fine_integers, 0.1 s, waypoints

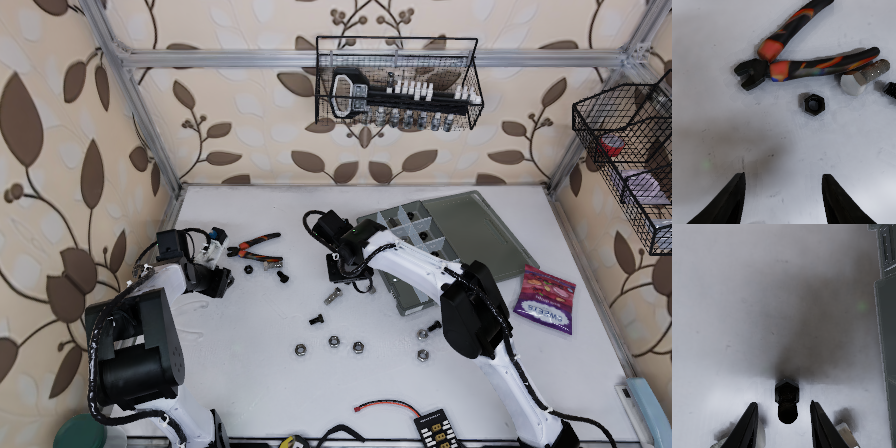R 405 53 40, 32 6 -95, 16 -99 -1, 36. L 384 361 55, 52 -19 -83, -35 -94 0, 54. Camera -121 64 881, 63 2 -78, 1 -100 -1
40454,5256,4004,-30544,-2483,-5116,3592,38413,36137,5521,28712,-5161,8622,5435

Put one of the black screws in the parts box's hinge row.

40391,5134,2759,-30703,-2512,-4813,3650,38387,36160,5468,28662,-5114,8616,5414
